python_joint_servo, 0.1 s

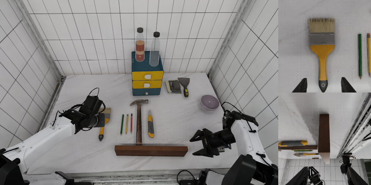R joints -26 71 49 -88 -36 60, 147 -268 127, 2 64 -76, -100 4 1, 59. L joints -26 76 53 -39 -11 -24, 300 190 116, 50 -4 -87, -1 -100 4, 48. Camera -93 -14 805, 64 -1 -77, -2 -100 0
right.servo_j([-0.462, 1.233, 0.863, -1.530, -0.630, 1.042])
right.gripper.move(0.059)
left.servo_j([-0.460, 1.329, 0.923, -0.673, -0.198, -0.423])
left.gripper.move(0.048)

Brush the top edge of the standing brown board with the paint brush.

right.gripper.move(0.060)
left.servo_j([-0.461, 1.292, 0.923, -0.736, -0.226, -0.419])
